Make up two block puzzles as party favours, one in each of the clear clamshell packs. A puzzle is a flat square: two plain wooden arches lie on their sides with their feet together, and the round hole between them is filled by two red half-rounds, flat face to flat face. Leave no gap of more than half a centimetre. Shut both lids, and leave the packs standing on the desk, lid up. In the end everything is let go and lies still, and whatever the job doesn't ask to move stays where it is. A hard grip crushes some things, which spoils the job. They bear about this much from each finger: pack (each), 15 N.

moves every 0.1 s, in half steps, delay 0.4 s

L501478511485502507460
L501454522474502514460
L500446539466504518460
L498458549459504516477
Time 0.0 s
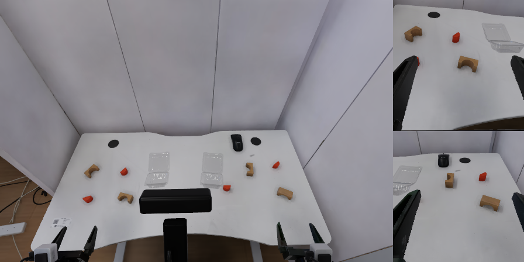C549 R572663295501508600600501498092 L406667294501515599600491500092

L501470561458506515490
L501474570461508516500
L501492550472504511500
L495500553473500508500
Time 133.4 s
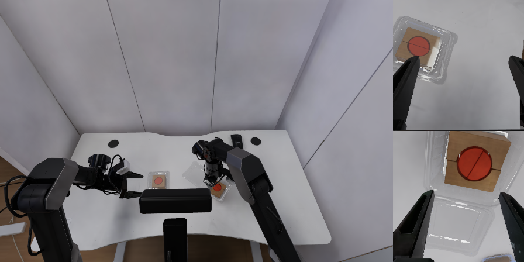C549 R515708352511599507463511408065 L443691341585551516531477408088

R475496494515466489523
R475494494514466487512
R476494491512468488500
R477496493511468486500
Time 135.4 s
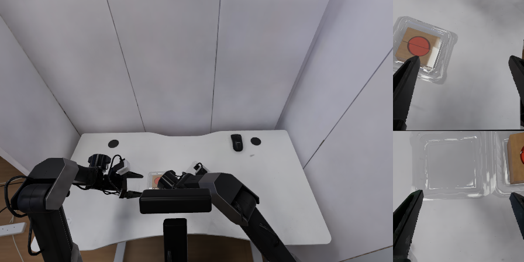C549 R497704351528570566579522443087 L443691341585551516531477408088

R480514496506478471500
R491522500506480471500
R496528500508482470500
R501532502507486473500
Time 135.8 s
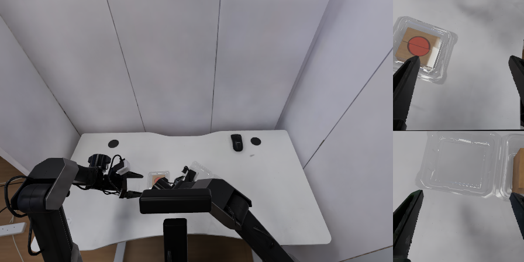C549 R491703350530559575591507458087 L443691341585551516531477408088

R503530501504488476500
R505524502504490480500
R504514500502494490500
R504512498503496492500
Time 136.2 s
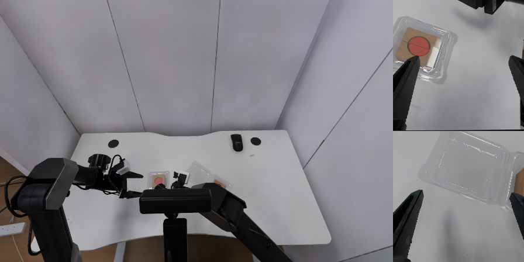C549 R490707351532548582595488470087 L443691341585551516531477408088

R501512502503494488500
R503518501502494486500
R504518500502494486500
R502514499503496488500
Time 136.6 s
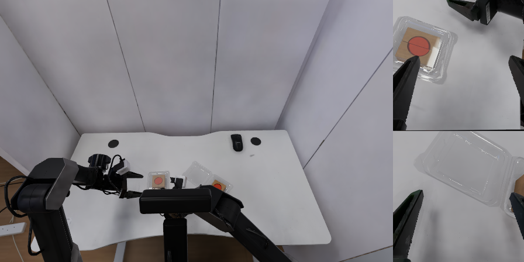C549 R491710352532543584594478475087 L443691341585551516531477408088

R501508497
R499504498
hold
hold
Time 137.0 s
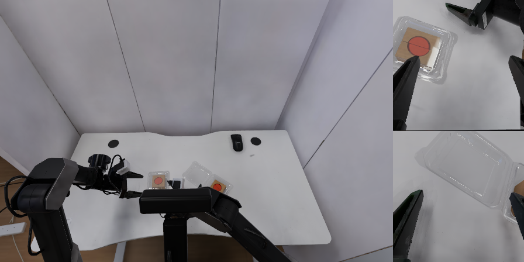C549 R491713352533538587593469479087 L443691341585551516531477408088

hold
R511506515499496503500
R526512532
R535506539501500502500
R531500534503500501500
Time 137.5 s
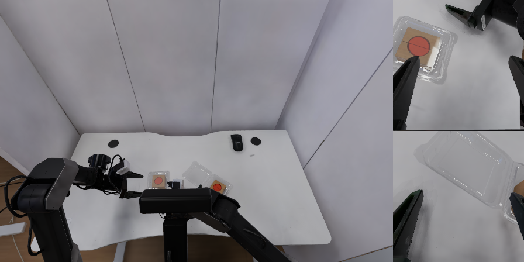C549 R491713352533537587592468478087 L443691341585551516531477408088

R521480526509500500500
R517462519514500498500
R515452513509506500500
R518448510503510503500
